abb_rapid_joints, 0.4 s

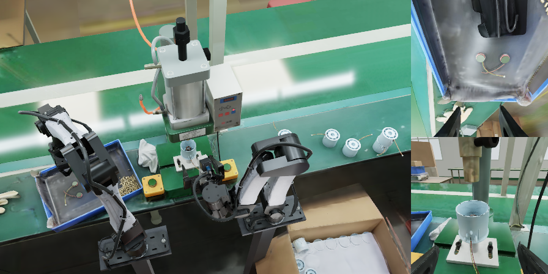R joints 86 87 10 66 79 11, 182 -16 152, 99 12 -4, 12 -99 0, 91. L joints 25 104 83 -68 -14 98, 291 413 122, -8 23 -97, -95 -31 1, 42. Camera -453 118 1215, 56 -14 -82, -25 -97 0
T_ROB_R: MoveAbsJ [86.1,86.6,10.0,65.7,79.4,10.7], vmax, fine, tool0;
T_ROB_R: g_MoveTo 91.0;
T_ROB_L: MoveAbsJ [25.3,104.1,83.5,-68.4,-13.6,97.9], vmax, fine, tool0;
T_ROB_L: g_MoveTo 42.0;

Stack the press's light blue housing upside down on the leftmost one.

T_ROB_R: MoveAbsJ [84.6,89.5,11.6,68.1,77.4,8.3], vmax, fine, tool0;
T_ROB_R: g_MoveTo 91.4;
T_ROB_L: g_MoveTo 41.8;
